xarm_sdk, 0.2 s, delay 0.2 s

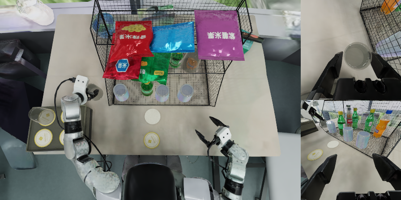R 215 -230 116, 74 59 -34, 62 -78 -1, 82. L 404 274 90, 61 -19 -77, -28 -96 1, 58. Camera 136 -3 843, 26 0 -96, -3 -100 -1
right.set_servo_cartesian([215.4, -229.9, 116.4, -178.2, -70.0, 36.6])
right.set_gripper_position(846)
left.set_servo_cartesian([404.0, 274.0, 89.5, 179.4, -39.3, -16.2])
left.set_gripper_position(597)

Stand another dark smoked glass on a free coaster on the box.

right.set_gripper_position(850)
left.set_servo_cartesian([405.6, 274.7, 95.3, 179.1, -40.2, -16.1])
left.set_gripper_position(489)
